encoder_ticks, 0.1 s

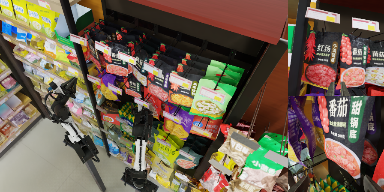R joints 25 118 41 76 -27 0, 406 41 1158, 62 78 -1, 78 -62 0, 77. L joints 71 27 23 72 57 -69, 165 275 1466, 86 -8 50, -14 -99 8, 9. Camera -302 -446 2273, 54 33 -77, 52 -85 0
2329,3386,2516,2912,1743,2045,77,2851,2360,2313,2868,2698,1259,9

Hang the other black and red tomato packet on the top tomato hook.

2305,3404,2565,2878,1675,2050,78,2851,2360,2313,2868,2698,1259,10
